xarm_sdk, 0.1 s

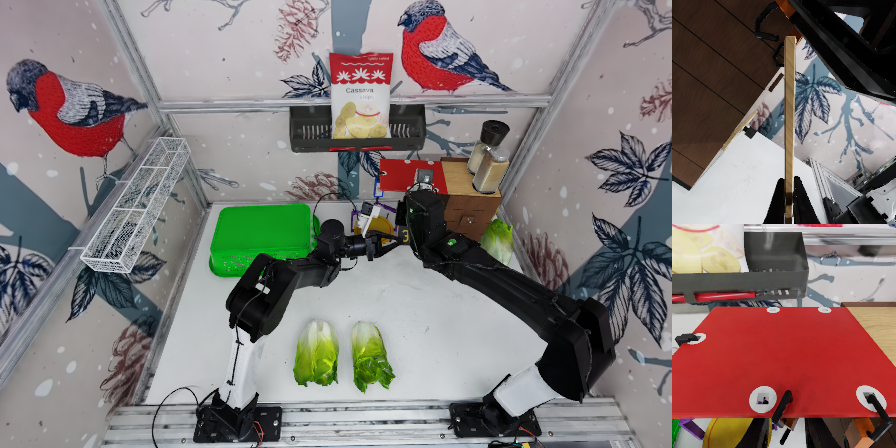R 449 -140 319, 96 -12 -23, -13 -99 0, 26. L 382 -100 220, 6 -100 7, -79 0 62, 5. Camera -130 67 884, 66 0 -75, -2 -100 -1
right.set_servo_cartesian([449.0, -140.3, 319.0, 179.8, -76.4, -7.2])
right.set_gripper_position(241)
left.set_servo_cartesian([382.4, -100.1, 220.1, 83.2, -51.4, 9.0])
left.set_gripper_position(43)

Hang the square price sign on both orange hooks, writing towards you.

right.set_gripper_position(236)
left.set_servo_cartesian([383.3, -99.9, 222.1, 81.8, -52.5, 10.7])
left.set_gripper_position(0)
